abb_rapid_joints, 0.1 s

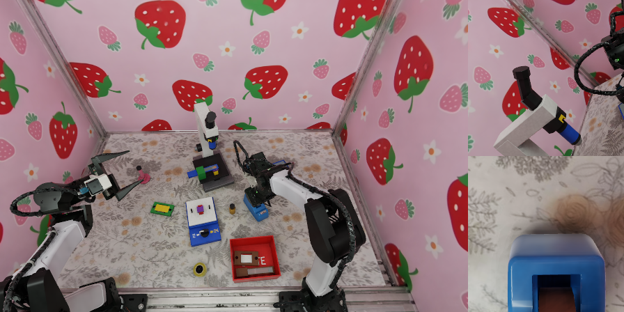R joints 24 99 66 -40 -1 -3, 337 -152 62, 26 14 -95, 45 -89 0, 38. L joints 14 66 35 63 77 15, 277 209 342, 42 -90 13, -59 -37 -72, 84. Camera -141 -67 884, 64 -1 -77, -2 -100 -1
T_ROB_R: MoveAbsJ [24.3,98.9,65.7,-39.6,-1.1,-3.1], vmax, fine, tool0;
T_ROB_R: g_MoveTo 38.2;
T_ROB_L: MoveAbsJ [14.2,66.3,35.2,63.2,77.5,14.7], vmax, fine, tool0;
T_ROB_L: g_MoveTo 84.0;

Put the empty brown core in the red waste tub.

T_ROB_R: MoveAbsJ [24.2,98.5,65.4,-39.1,-1.0,-3.2], vmax, fine, tool0;
T_ROB_R: g_MoveTo 31.2;
T_ROB_L: g_MoveTo 84.2;
